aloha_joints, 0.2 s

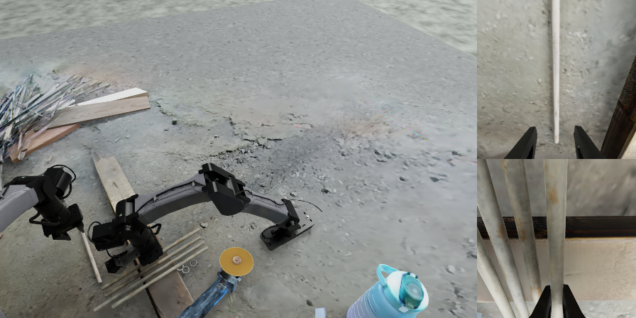R joints 74 135 121 -76 1 -21, 127 39 79, 0 -2 -100, 100 8 -1, 12. L joints -28 111 90 -70 1 -34, 316 230 105, -2 0 -100, 10 -100 0, 40. Camera -294 -22 902, 58 -34 -74, -51 -86 0
[-0.494, 1.930, 1.564, -1.215, 0.020, -0.592, 0.43, 1.292, 2.361, 2.113, -1.331, 0.016, -0.363, 0.14]

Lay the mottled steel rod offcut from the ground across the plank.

[-0.494, 1.930, 1.564, -1.215, 0.020, -0.592, 0.44, 1.302, 2.352, 2.093, -1.281, 0.021, -0.354, 0.00]
